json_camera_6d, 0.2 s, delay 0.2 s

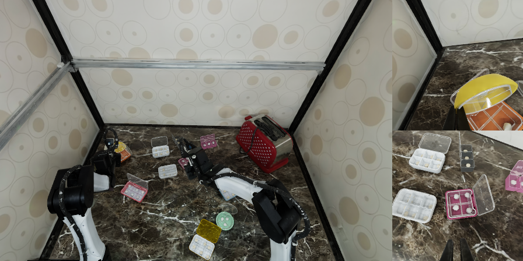R -22 159 923, -34 -2 94, 89 -34 31, 10. L -426 103 1004, -26 -46 85, 94 6 32, 3. Camera 900, 1 -67 -74
{"right": {"position": [-0.022, 0.159, 0.923], "rotation": [-0.318, -0.939, -0.132, 0.885, -0.344, 0.313], "gripper": 0.010}, "left": {"position": [-0.426, 0.103, 1.004], "rotation": [0.199, -0.885, -0.420, 0.944, 0.058, 0.325], "gripper": 0.003}}

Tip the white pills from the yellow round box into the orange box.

{"right": {"position": [-0.022, 0.159, 0.923], "rotation": [-0.318, -0.939, -0.133, 0.885, -0.344, 0.313], "gripper": 0.010}, "left": {"position": [-0.426, 0.116, 0.997], "rotation": [0.265, -0.791, -0.552, 0.926, 0.048, 0.375], "gripper": 0.000}}
